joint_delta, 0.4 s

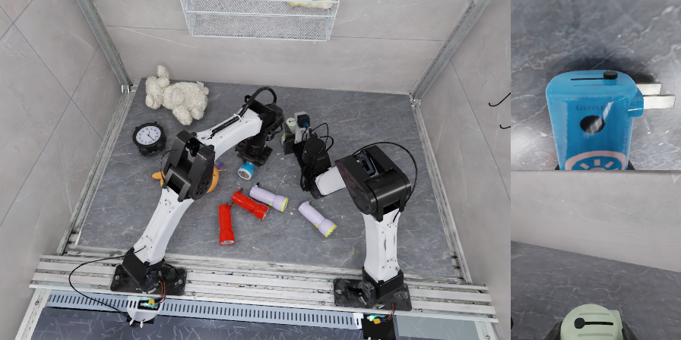R joints 28 123 51 69 9 0, 487 -79 106, 95 31 -5, 32 -95 1, 37. L joints -36 141 124 -78 -6 -12, 380 48 24, -1 13 -99, -42 -90 -11, 37. Camera -113 8 840, 50 3 -87, 6 -100 1

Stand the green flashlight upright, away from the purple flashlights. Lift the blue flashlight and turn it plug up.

R499498501511499502463 L498460592406500499463
